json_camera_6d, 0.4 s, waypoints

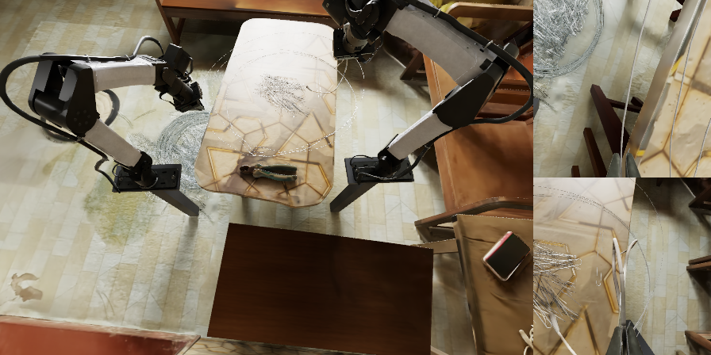R 232 -362 694, 14 -22 97, 99 -5 -16, 3. L -239 -255 880, 32 16 94, 90 -35 -25, 3. Camera 785, 0 -34 -94
{"right": {"position": [0.232, -0.362, 0.694], "rotation": [-0.079, -0.975, -0.206, 0.986, -0.047, -0.157], "gripper": 0.003}, "left": {"position": [-0.239, -0.255, 0.880], "rotation": [-0.288, -0.923, 0.254, 0.904, -0.350, -0.246], "gripper": 0.003}}

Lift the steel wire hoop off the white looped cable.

{"right": {"position": [0.291, -0.370, 0.708], "rotation": [-0.144, -0.974, -0.172, 0.968, -0.102, -0.231], "gripper": 0.000}, "left": {"position": [-0.246, -0.240, 0.893], "rotation": [-0.290, -0.910, 0.296, 0.904, -0.362, -0.228], "gripper": 0.001}}
